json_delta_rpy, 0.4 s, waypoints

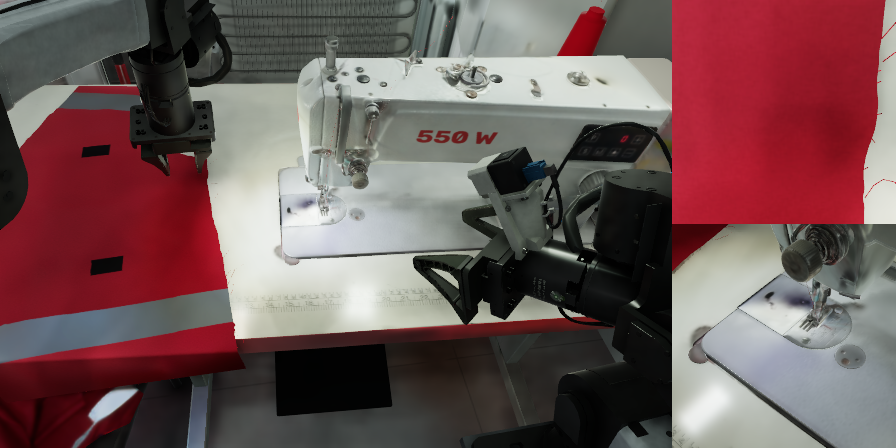R 202 -213 140, 73 55 -41, 60 -80 -2, 92. L 442 83 55, 10 2 -100, 6 -100 -1, 41. Camera -81 -14 530, 63 -16 -76, -18 -98 6

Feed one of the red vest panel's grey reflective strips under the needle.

{"right": {"position": {"x": -1.4, "y": 5.2, "z": 1.0}, "rotation": {"roll": 0.3, "pitch": -1.3, "yaw": 1.4}}, "left": {"position": {"x": 2.6, "y": -8.8, "z": -4.1}, "rotation": {"roll": -0.4, "pitch": -0.4, "yaw": 0.0}, "grip": 0.43}}
